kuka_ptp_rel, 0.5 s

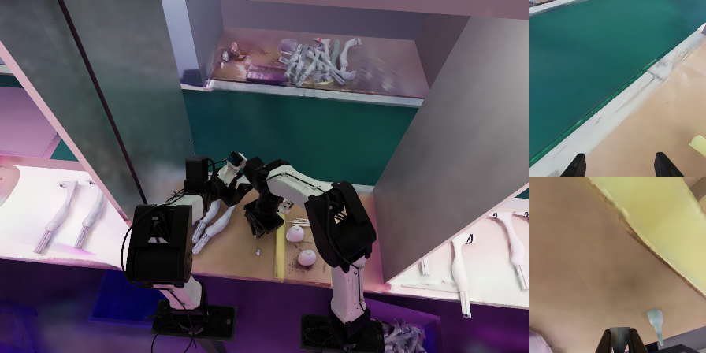R joints 37 112 77 -60 -17 81, 238 53 38, -23 19 -95, -70 -72 3, 14. L joints 5 88 37 13 43 27, 374 105 99, 62 -63 -46, -71 -71 2, 52. Camera -158 19 902, 57 3 -82, 9 -100 3

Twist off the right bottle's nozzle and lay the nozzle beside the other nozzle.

R: PTP_REL {A1 -0.03, A2 1.16, A3 -1.57, A4 2.67, A5 -0.07, A6 -0.24}
R: GRIP(0.0)
L: PTP_REL {A1 0.02, A2 0.04, A3 -0.14, A4 0.29, A5 0.05, A6 -0.15}
L: GRIP(51.7)
